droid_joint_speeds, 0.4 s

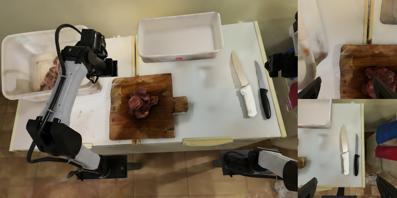R joints -13 78 99 -83 -7 -12, 280 -353 323, 49 1 -87, 2 -100 0, 92. L joints -10 102 95 -68 -2 -9, 382 250 185, 26 1 -96, -2 -100 -1, 80. Camera 3 -15 901, 32 12 -94, -3 -99 -14

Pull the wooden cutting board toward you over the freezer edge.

[0.00, 0.00, 0.00, 0.00, 0.00, 0.00, 0.00, -0.05, 0.46, 0.21, 0.02, 0.03, -0.07, 0.13]
